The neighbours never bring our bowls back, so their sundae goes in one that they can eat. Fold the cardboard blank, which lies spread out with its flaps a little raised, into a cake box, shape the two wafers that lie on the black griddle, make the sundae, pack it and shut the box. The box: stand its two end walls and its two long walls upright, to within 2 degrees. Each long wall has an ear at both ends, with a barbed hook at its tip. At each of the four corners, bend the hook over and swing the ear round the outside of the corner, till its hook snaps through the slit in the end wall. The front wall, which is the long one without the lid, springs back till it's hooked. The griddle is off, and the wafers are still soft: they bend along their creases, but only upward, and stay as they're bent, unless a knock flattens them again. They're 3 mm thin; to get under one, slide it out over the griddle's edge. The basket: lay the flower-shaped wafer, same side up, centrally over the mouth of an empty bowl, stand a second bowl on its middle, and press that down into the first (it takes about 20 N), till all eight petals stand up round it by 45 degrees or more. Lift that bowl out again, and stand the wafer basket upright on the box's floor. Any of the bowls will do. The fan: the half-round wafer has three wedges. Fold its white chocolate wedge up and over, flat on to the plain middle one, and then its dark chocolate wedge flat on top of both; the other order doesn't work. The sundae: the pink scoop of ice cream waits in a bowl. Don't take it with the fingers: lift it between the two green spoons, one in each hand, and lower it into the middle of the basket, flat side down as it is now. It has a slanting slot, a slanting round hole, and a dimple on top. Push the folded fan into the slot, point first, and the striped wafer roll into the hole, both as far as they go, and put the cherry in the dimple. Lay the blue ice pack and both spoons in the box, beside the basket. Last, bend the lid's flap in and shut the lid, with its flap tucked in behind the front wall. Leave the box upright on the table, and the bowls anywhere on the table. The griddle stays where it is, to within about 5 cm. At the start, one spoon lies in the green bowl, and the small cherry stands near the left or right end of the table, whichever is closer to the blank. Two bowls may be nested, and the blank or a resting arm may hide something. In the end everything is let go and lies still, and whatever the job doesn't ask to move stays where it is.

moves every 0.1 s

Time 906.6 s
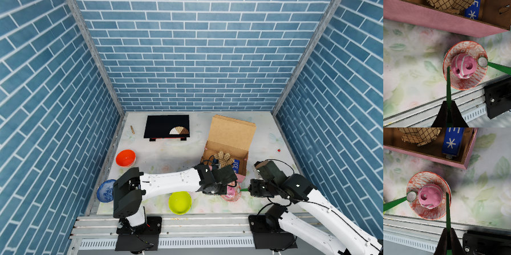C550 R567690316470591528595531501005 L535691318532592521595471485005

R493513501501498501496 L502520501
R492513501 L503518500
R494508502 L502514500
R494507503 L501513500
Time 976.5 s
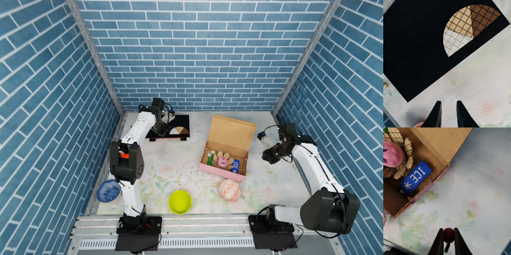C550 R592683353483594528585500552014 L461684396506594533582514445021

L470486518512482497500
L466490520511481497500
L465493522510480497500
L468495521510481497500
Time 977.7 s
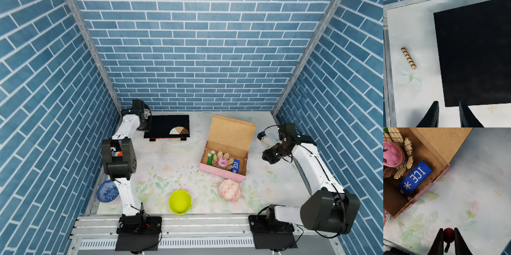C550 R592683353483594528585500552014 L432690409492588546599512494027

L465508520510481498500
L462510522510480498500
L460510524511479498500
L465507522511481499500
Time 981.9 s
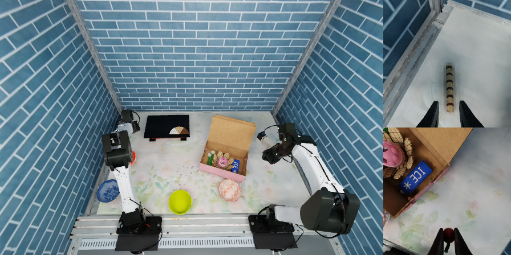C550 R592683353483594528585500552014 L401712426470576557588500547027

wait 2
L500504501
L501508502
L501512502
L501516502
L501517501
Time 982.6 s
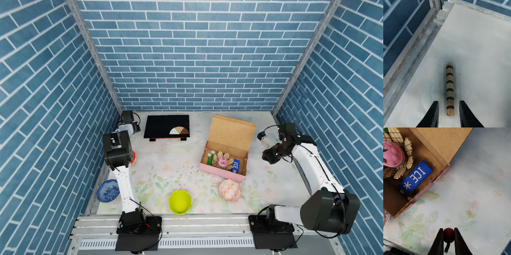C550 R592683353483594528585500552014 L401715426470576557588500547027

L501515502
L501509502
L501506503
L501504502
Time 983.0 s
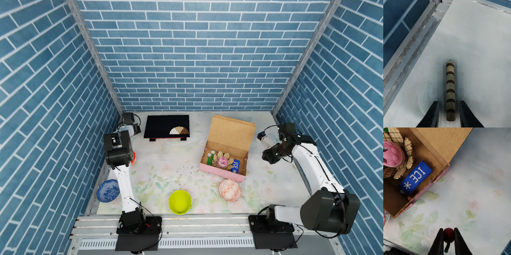C550 R592683353483594528585500552014 L400718427470577557588500548027

L501505502
L501507501
L501509500
L501509500
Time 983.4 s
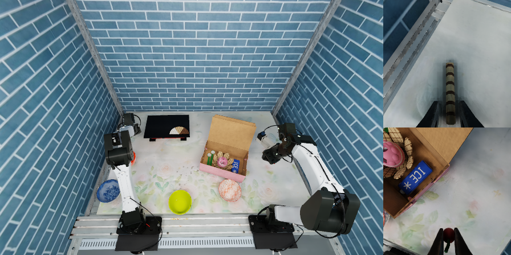C550 R592683353483594528585500552014 L400720427469576557588499548027

L501508500
L501507501
L501505501
L501504500
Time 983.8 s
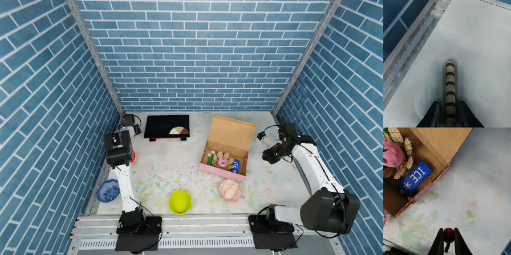C550 R592683353483594528585500552014 L400721427469576557588499548027

L501504500
L500504499
L500504499
L500504499
L501504499
L501504499
L501504499
L501504499
L501504499
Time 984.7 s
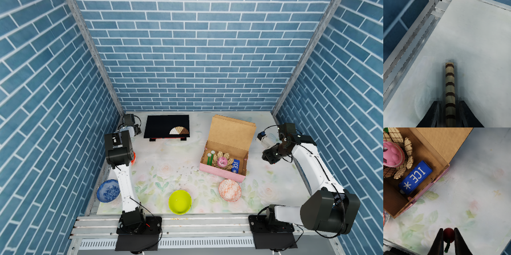C550 R592683353483594528585500552014 L400721427469576558588499548027

L501504499
L500504498
L501504498
L501504498
L501504498
L501504498
L501504498
L501504498
L501504498
L501504498
L501504498
L501504498
L501504498
L501504498
L501504498
L501504498
L501504498
L501503498
L502505494497501500480
L503508490495501500480
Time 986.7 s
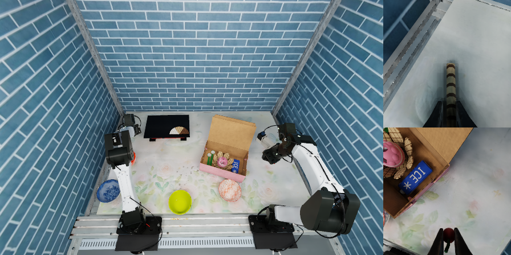C550 R592683353483594528585500552014 L400721427468575558588500548014

L504508490495501499490
L504507490495501499500
L502505494497501499500
L501502498499501499500
L504482497
L507462496
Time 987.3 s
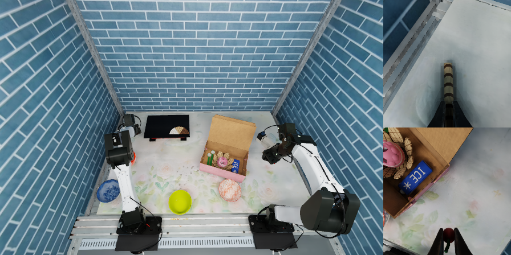C550 R592683353483594528585500552014 L400721427468576557588500548010

L509449496
L509437495
L508426499504501501500
L504429505507501501500
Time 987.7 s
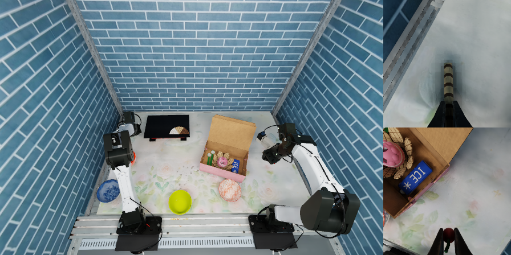C550 R592683353483594528585500552014 L402717423471581551588502547010

L502423508510500502500
L513427503507506503500
L525430496504511503500
L531433494503514503500
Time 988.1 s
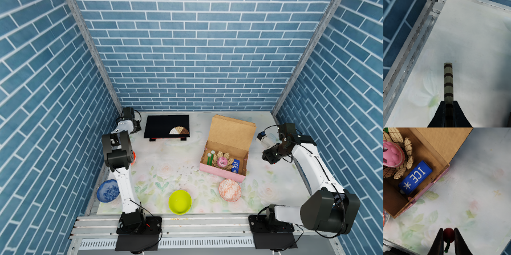C550 R592683353483594528585500552014 L406708422473582550591504542010

L536435491503517504500
L537441487501519504500
L533449485500518503500
L535453482499519503500
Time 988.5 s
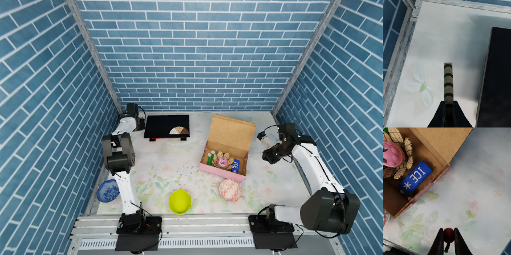C550 R592683353483594528585500552014 L417699418481584551596507526010

L538456480498520503500
L533458482499518503500
L538450484501520504500
L541443485503522504500
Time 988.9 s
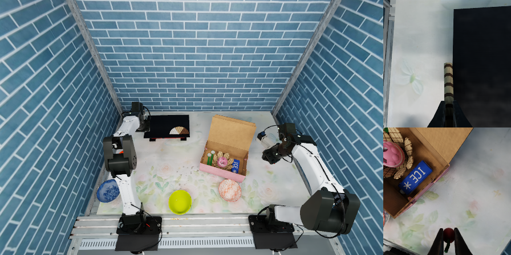C550 R592683353483594528585500552014 L427697413487587547599510509010

L544443483503524504500
L545444482503524503500
L534449486504519503500
L532452486503518503500
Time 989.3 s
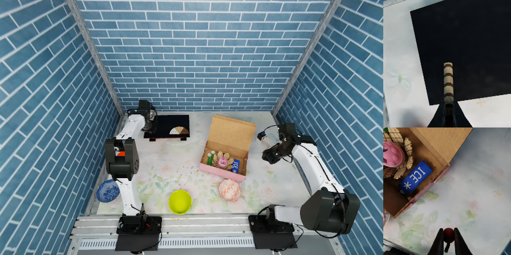C550 R592683353483594528585500552014 L442691407496590543598513484010

L534453484503519503500
L530454486504517502500
L535453484505519501500
L536453484505520501500
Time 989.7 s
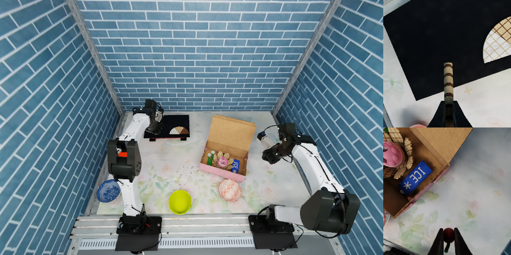C550 R592683353483594528585500552014 L451689402500593537593514466010

L529455487505516500500
L534456485505518500500
L536458483504519500500
L530460485504516500500
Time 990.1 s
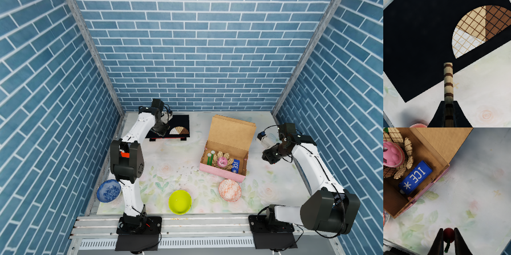C550 R592683353483594528585500552014 L462687397505594533585513449010

L534464484503518500500
L536469483502520500500
L529473485502517500500
L534474484501518500500
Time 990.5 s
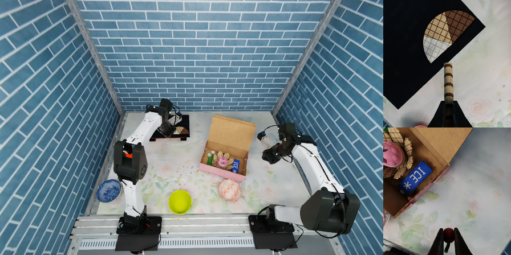C550 R592683353483594528585500552014 L471685392508596529576513436010

L536475483501519500500
L529477486501516499500
L533482483500518499500
L535486481498520500500
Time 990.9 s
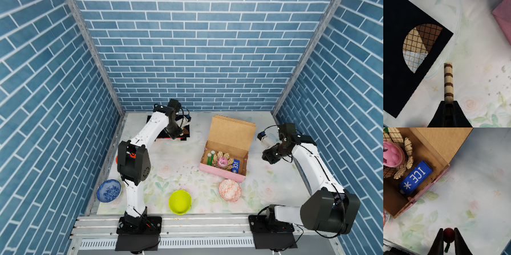C550 R592683353483594528585500552014 L482683387511597524561512422010

L530485485499517499500
L534485484499518499500
L536485481499519499500
L530485485500516499500
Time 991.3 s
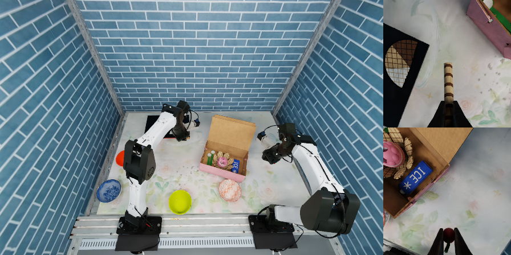C550 R592683353483594528585500552014 L490683383513598518548510413010

L534487482499518498500
L535488481498519498500
L529488484499516498500
L533490482498518498500
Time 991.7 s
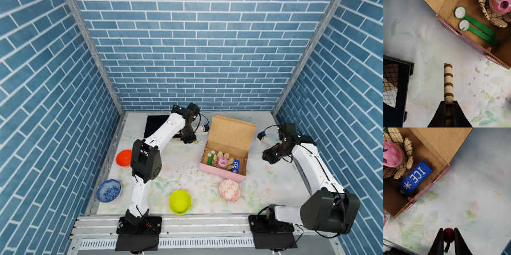C550 R592683353483594528585500552014 L502685377514598511530507405010

L535491479498520498500
L530489483499517498500
L532492481498518498500
L533494480497518498500
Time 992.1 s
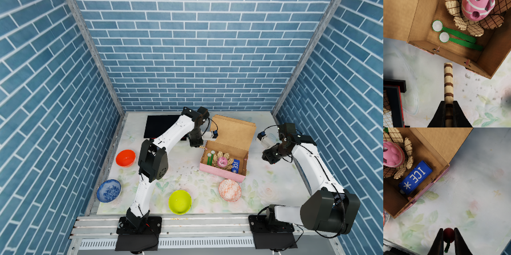C550 R592683353483594528585500552014 L512687373514599505512504401010

L528493484498515497500
L531497481497517498500
L532498479497518498500
L528495483498516497500
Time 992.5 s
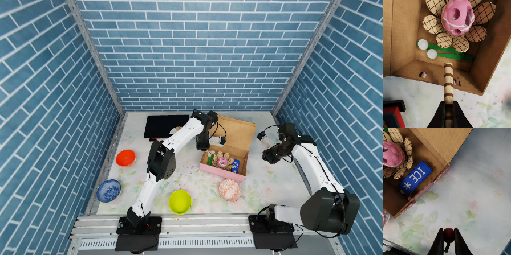C550 R592683353483594528585500552014 L521692368513599500495500400010

L521501484497512497500
L512504488498508497500
L509502492498506497500
L505500495500504496500
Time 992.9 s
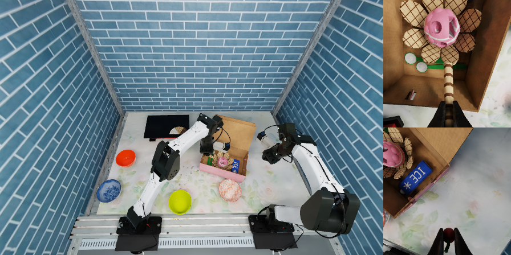C550 R592683353483594528585500552014 L525696365511599495487497401010

L506496497502502495500
L505494498502501494500
L505488500503501494500
L507483504505500493500
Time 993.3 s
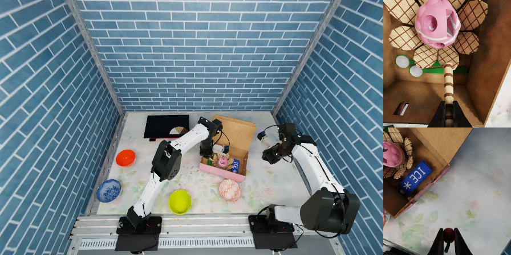C550 R592683353483594528585500552014 L524702364510599493486495401010

L506483505505500494500
L505484505504499494500
L504484506504499495500
L503485505504499496500
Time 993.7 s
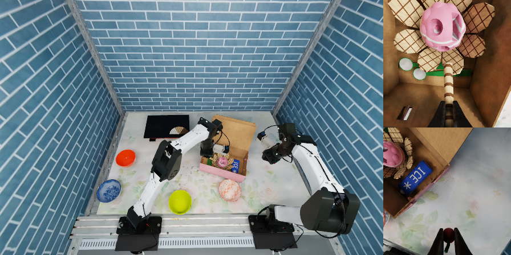C550 R592683353483594528585500552014 L526703365512599495485497401010

L503487503503499496500
L502490502503500496500
L502489501502500497500
L502486502502500497500
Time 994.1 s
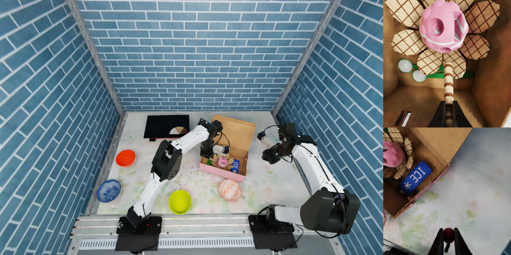C550 R592683353483594528585500552014 L526705366512599496485497401010

L502482502503499496500
L502482502503499496500
L502483502503500496500
L502482501502500497500
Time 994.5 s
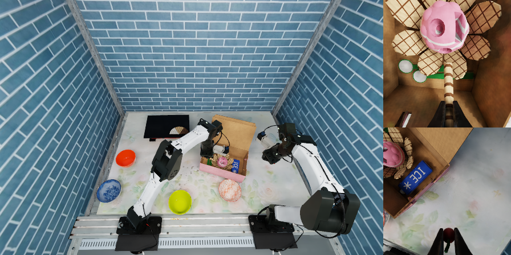C550 R592683353483594528585500552014 L526705366512599496485498401010

L502482501502500497500
L502481501502499497500
L502481502502499497500
L502481502503500496500
L502481502503500496500
L502481502503500496500
L501482501502500497500
L501482501502499497500
L501482501502499497500
L502482501502500497500
L502481501502500497500
L502482501502500497500
L502481502502499497500
L502481502503499496500
L502481502503500496500
L502482502502500497500
L501482501502500497500
L501482501502500497500
L502482501502500497500
L502482501502499497500
L502482501502499497500
L502482502503500496500
L502482502503500496500
L502482501502500497500
L501482501502500497500
L501481501502499497500
L502481501502500497500
L501482501502499497500
L502481501502500497500
L502482502502500497500
L502481502503500496500
L502481502503499496500
L502482502502499497500
L501482501502500497500
L501482501502500497500
L502482501502500497500
L502482501502499497500
L502482501502499497500
L502481501502500497500
L502482501502500497500
L502482502503500497500
L502482502503500496500
L502482502502499497500
L501482501502500497500
L501482501502500497500
L502482501502500497500
L502482501502499497500
L502482501502499497500
L502482501502500497500
L502482501502500497500
L502482502503500497500
L502482502503499497500
L502482502502499497500
L502482501502500497500
L501482501502500497500
L502482501502500497500
L502482501502500497500
L503475503504499495500
L505468504505499494500
L505465504505499493500
L505462504505499492500
L505461504505499492500
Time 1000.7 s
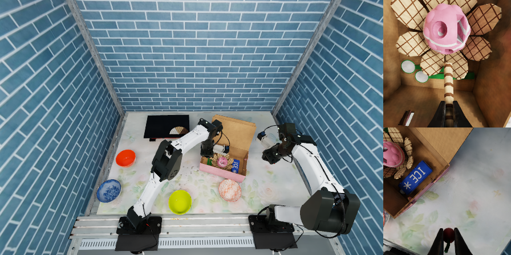C550 R592683353483594528585500552014 L526705366513599497485499401010

L505459503505499492500
L505459503505499492500
L504461502504499493500
L502466500504499494500
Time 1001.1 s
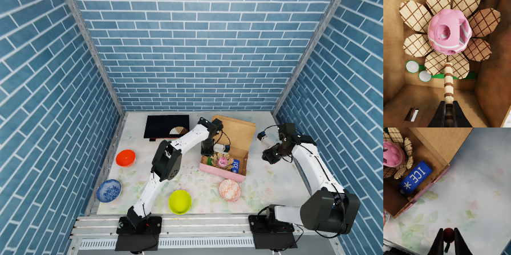C550 R592683353483594528585500552014 L527703367514599498485500401010

L502471500503499494500
L501476499503499495500
L500477498502499496500
L500476498502499496500
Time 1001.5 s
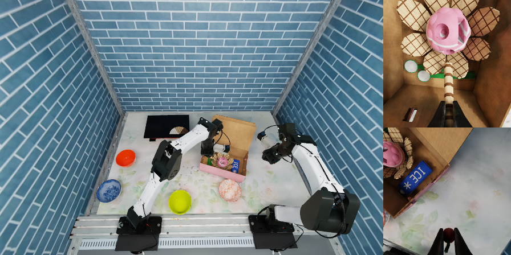C550 R592683353483594528585500552014 L527703367514599497485499401010

L501474500503499495500
L501474500503499495500
L501474500503499495500
L501474500503499495500
L501474500503499495500
L501474499503499495500
L501477499502499496500
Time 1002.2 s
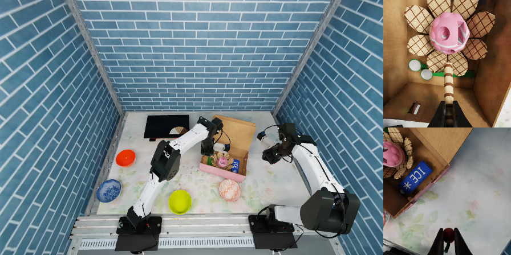C550 R592683353483594528585500552014 L527700367516599500486502401010

L500485499501500497500
L500495499
L500498500
L500498500
L500498500
L500498500
L500498500
L500498500
L500498500
L500498500
L500498500
L500498500
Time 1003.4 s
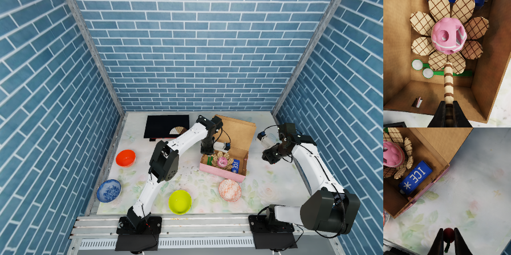C550 R592683353483594528585500552014 L527698366518598500486502401010

L500498501
L500498501
L500498501
L500498501
L501498501
L502504501500500500500
L502510501499500501500
L502515500498500502500
L502520499498500503500
L502524498497500503500
L502528497496500504500
L504526498497500503500
L506523499498500503500
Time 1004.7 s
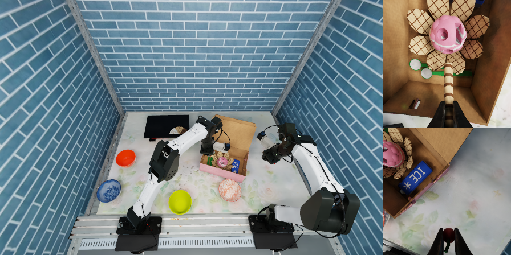C550 R592683353483594528585500552014 L527699366517599499486501401010

L507521500
L507520500498500502500
L507519501
L508517501
